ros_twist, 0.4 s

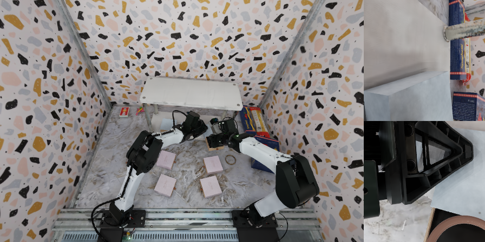R 371 -125 126, 52 38 -76, 41 -90 -17, 8. L 463 -113 113, 51 -69 -51, 1 -59 81, 5. Camera -117 52 870, 64 -2 -77, -1 -100 2

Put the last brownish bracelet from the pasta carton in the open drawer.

right_twist: {linear: {x: 0.001, y: 0.006, z: -0.002}, angular: {x: -0.08, y: -0.22, z: 0.01}}
right_gripper: {position: 0.000}
left_twist: {linear: {x: 0.002, y: 0.002, z: -0.003}, angular: {x: 0.00, y: -0.01, z: 0.01}}
left_gripper: {position: 0.005}
